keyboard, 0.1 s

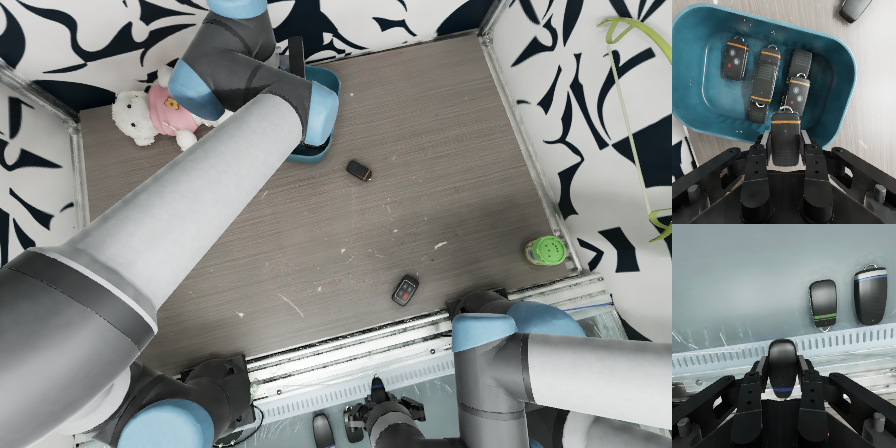R 87 664 -217, -1 100 0, -99 -1 -13, 30. L -132 627 385, 1 100 0, 8 0 -100, 30. Camera 744, 0 98 20, 100 0 0

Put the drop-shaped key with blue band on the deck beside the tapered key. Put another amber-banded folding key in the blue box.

R> d2 f3 s13 q1 x30 L> d12 f3 w21 e3 x30
